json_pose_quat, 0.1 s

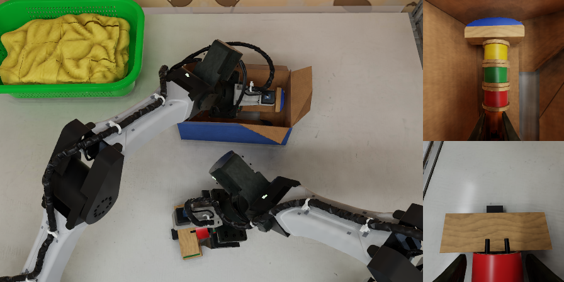R 168 -5 30, -10 59 -80, 99 17 0, 67. L 468 -87 41, 38 -46 -80, -89 7 -46, 18. Camera 14 -27 834, 40 1 -92, 0 -100 -1
{"right": {"position": [0.168, -0.005, 0.030], "rotation": [0.242, -0.612, -0.725, -0.203], "gripper": 0.067}, "left": {"position": [0.468, -0.087, 0.041], "rotation": [0.002, 0.606, -0.732, 0.313], "gripper": 0.018}}

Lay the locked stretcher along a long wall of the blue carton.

{"right": {"rotation": [0.242, -0.612, -0.725, -0.204]}, "left": {"position": [0.468, -0.088, 0.038], "rotation": [0.001, 0.604, -0.733, 0.312], "gripper": 0.000}}
